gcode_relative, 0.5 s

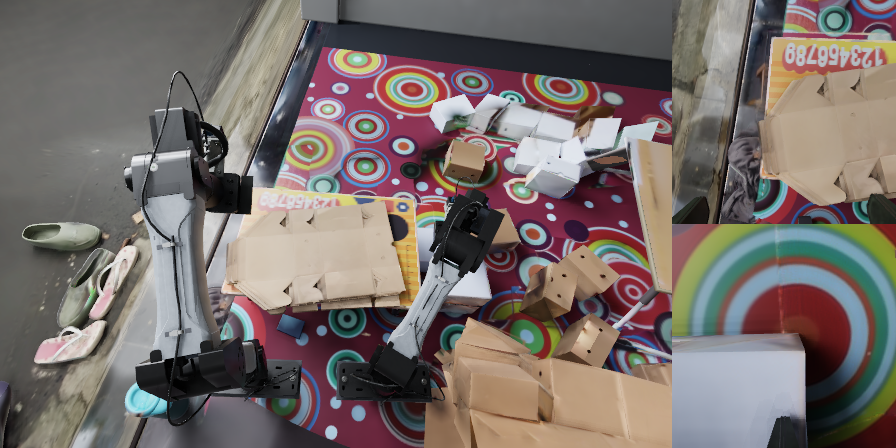R 435 -372 86, 29 -3 -96, -8 -100 0, 0. L 276 191 506, 48 2 -87, 0 -100 -3, 92. Camera -116 -26 1067, 52 0 -85, 2 -100 2

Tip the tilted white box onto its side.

T1 G91 G1 X9.1 Y-38.0 Z-1.8 A8.8 B-2.5 C0.1 S0.0
